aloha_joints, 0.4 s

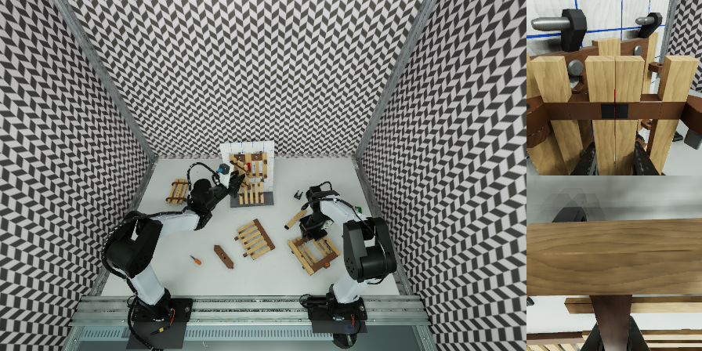R joints 9 96 60 -61 -13 68, 239 -225 47, -16 21 -97, -86 -51 3, 14. L joints -26 102 51 51 13 2, 441 39 221, 76 -65 -2, -65 -76 -1, 25. Camera -113 -59 887, 63 1 -77, 0 -100 -1
[-0.461, 1.785, 0.891, 0.891, 0.235, 0.029, 0.27, 0.163, 1.670, 1.039, -1.058, -0.231, 1.188, 0.16]

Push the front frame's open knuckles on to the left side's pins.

[-0.458, 1.784, 0.892, 0.894, 0.250, 0.029, 0.00, 0.312, 1.378, 1.088, -0.820, -0.032, 1.166, 0.00]
